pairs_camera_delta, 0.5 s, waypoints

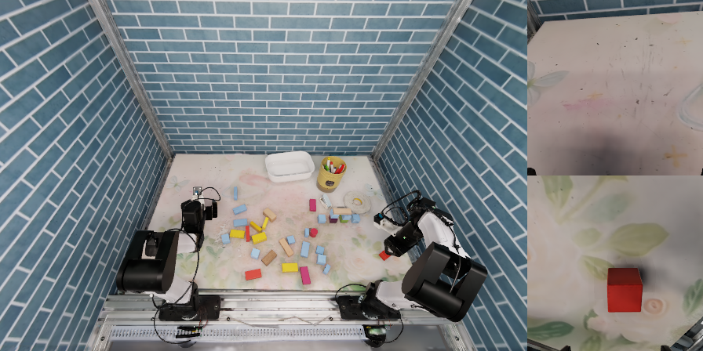R 480 272 807, 0 63 77, 85 -40 33, 50. L -265 112 925, -14 -44 89, 99 0 15, 94. Camera 884, 1 -64 -77

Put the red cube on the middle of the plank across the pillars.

R: position x=+9 y=+35 z=+50 rotation rx=-0.5 ry=+0.7 rz=+1.5 grip=+1 | L: position x=+0 y=+0 z=+0 rotation rx=+0.0 ry=+0.0 rz=+0.0
